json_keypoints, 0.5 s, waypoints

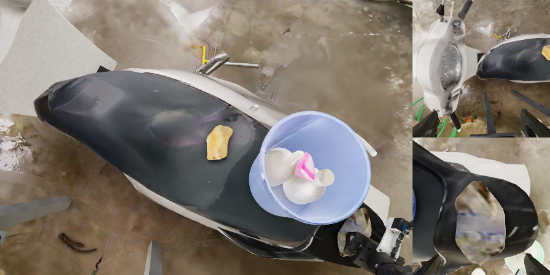R 370 -647 946, 33 -2 -94, -5 -100 0, 92. L 275 271 1321, 48 -1 -87, -3 -100 -1, 93. Camera 280 -104 1853, 16 -6 -99, 44 -89 13
{"right": {"points": [330.7, -645.3, 1058.9, 372.9, -591.4, 945.6, 367.8, -703.0, 945.6]}, "left": {"points": [216.5, 272.4, 1426.3, 273.1, 214.9, 1321.0, 276.3, 328.0, 1321.7]}}

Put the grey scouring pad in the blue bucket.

{"right": {"points": [350.2, -644.1, 994.8, 393.6, -590.7, 881.6, 387.5, -702.9, 882.1]}, "left": {"points": [216.5, 272.4, 1426.4, 273.1, 214.9, 1321.1, 276.3, 328.1, 1321.9]}}
